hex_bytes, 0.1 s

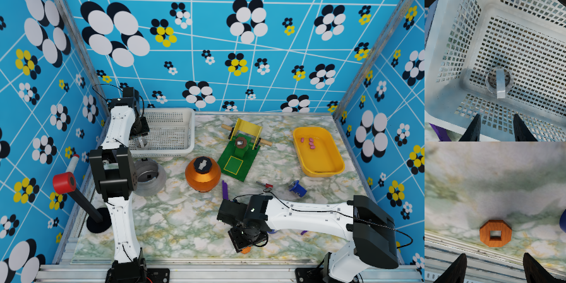R 127 821 233, 0 100 -1, 92 0 38, 65. L -294 756 629, -14 95 29, 92 2 39, 39. Camera 876, 2 78 62, 100 -2 0

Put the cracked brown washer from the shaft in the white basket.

8008008008008008004BF80A8068048008008008FB
